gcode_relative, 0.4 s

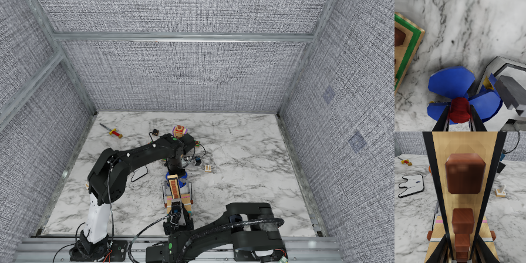R 130 7 106, 95 10 -30, 11 -99 2, 31. L 294 28 45, 0 0 -100, -95 -32 0, 24. Camera -128 -60 869, 64 -1 -77, 0 -100 1

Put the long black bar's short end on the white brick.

T1 G91 G1 X-0.2 Y0.1 Z-2.9 A0.0 B0.0 C0.2 S0.0
T2 G91 G1 X0.0 Y0.0 Z0.0 A0.0 B0.0 C0.0 S0.0
